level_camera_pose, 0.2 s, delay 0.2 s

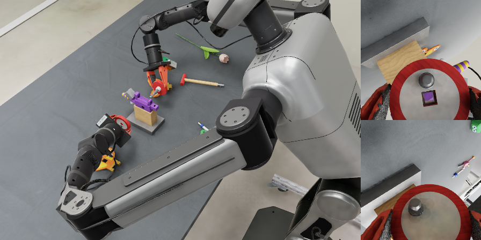R -82 876 969, 20 66 -72, 66 -64 -40, 59. L -197 874 781, 17 51 84, -72 -52 46, 60. Camera 983, 0 74 67, 100 0 0
R480719492520566428566436460059 L451719445517551584428448546060

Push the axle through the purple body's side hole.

R478719491521566428566436460019 L451719445517551584428448546019
